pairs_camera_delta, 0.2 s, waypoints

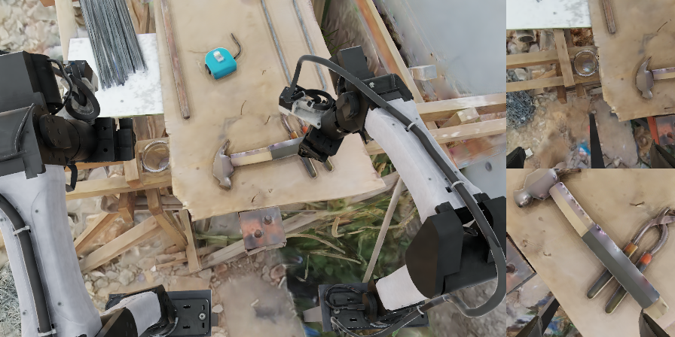R 120 -63 787, -35 19 92, 46 -82 35, 71. L -251 -47 624, 1 -9 100, 100 -4 -1, 92. Camera 872, -1 -39 -92

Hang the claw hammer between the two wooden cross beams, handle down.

R: position x=-29 y=-3 z=+15 rotation rx=+0.7 ry=-5.0 rz=-8.8 grip=-1
